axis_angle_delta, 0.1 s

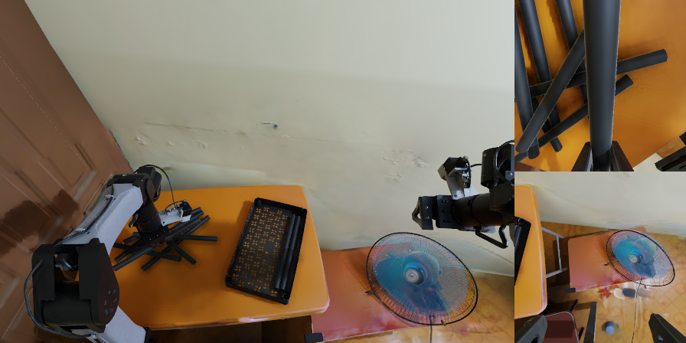R 283 -353 310, 49 -1 -87, 0 -100 1, 92. L 282 341 114, 0 1 -100, -76 -66 -1, 16. Camera -85 34 819, 68 4 -73, 6 -100 0

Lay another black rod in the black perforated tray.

right position: 0.0 0.0 0.0
left position: 0.3 -1.0 0.0; rotation: -0.51 0.13 0.85 1.1; gripper: 0.0
